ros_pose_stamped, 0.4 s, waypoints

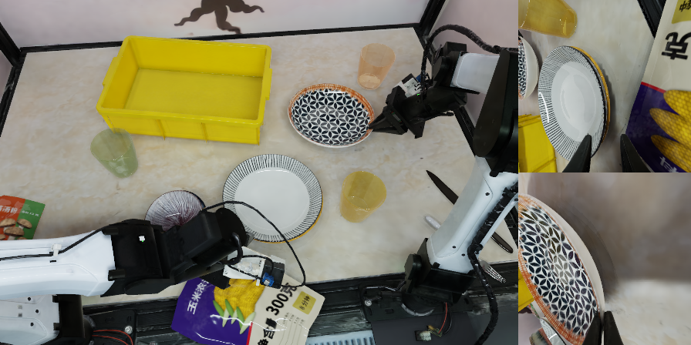R 368 -321 49, 26 55 -80, -41 -68 -60, 4. L 108 -3 86, 36 -55 -76, -75 31 -58, 25. Camera -117 -1 715, 50 -6 -86, -11 -99 0
right_pose: {position: {x: 0.3676, y: -0.3215, z: 0.0489}, orientation: {x: -0.916, y: 0.244, z: -0.057, w: 0.313}}
right_gripper: {position: 0.0042}
left_pose: {position: {x: 0.1082, y: -0.0034, z: 0.0861}, orientation: {x: -0.473, y: 0.809, z: -0.349, w: 0.017}}
left_gripper: {position: 0.0254}

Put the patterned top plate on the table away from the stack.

right_pose: {position: {x: 0.3759, y: -0.3264, z: 0.0437}, orientation: {x: -0.917, y: 0.240, z: -0.083, w: 0.307}}
right_gripper: {position: 0.0000}
left_pose: {position: {x: 0.1124, y: -0.0100, z: 0.0935}, orientation: {x: -0.476, y: 0.797, z: -0.372, w: 0.020}}
left_gripper: {position: 0.0259}
